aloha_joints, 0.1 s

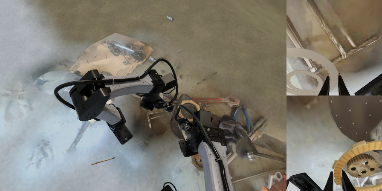R joints 41 89 64 -68 1 -28, 190 -69 95, -3 -5 -100, 94 -35 -1, 12. L joints -9 78 46 -61 0 52, 189 204 64, -4 2 -100, -88 -48 3, 13. Camera 0 0 812, 24 32 -92, 79 -61 0
[-0.159, 1.359, 0.795, -1.063, -0.008, 0.912, 0.14, 0.714, 1.561, 1.115, -1.187, 0.022, -0.497, 0.13]

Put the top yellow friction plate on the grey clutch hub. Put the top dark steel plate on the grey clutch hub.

[-0.314, 1.325, 0.820, -1.075, 0.002, 0.800, 0.00, 0.558, 1.465, 1.061, -1.203, -0.013, -0.547, 0.00]
